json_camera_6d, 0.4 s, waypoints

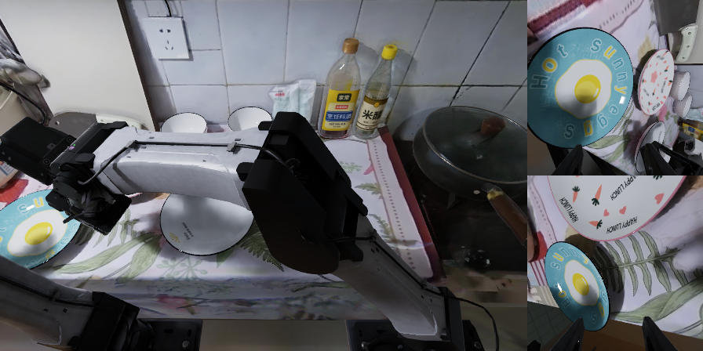R -312 66 528, -48 32 82, 79 55 25, 53. L -482 78 472, 28 0 96, 42 -90 -12, 54. Camera 544, -1 -64 -77
{"right": {"position": [-0.312, 0.066, 0.528], "rotation": [0.373, -0.770, 0.518, 0.794, 0.553, 0.251], "gripper": 0.053}, "left": {"position": [-0.482, 0.078, 0.472], "rotation": [-0.866, -0.432, 0.252, 0.416, -0.902, -0.116], "gripper": 0.054}}

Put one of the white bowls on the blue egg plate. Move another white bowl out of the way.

{"right": {"position": [-0.149, 0.034, 0.532], "rotation": [0.655, -0.588, 0.476, 0.695, 0.715, -0.073], "gripper": 0.054}, "left": {"position": [-0.367, -0.008, 0.538], "rotation": [-0.971, -0.178, 0.157, 0.207, -0.959, 0.193], "gripper": 0.054}}
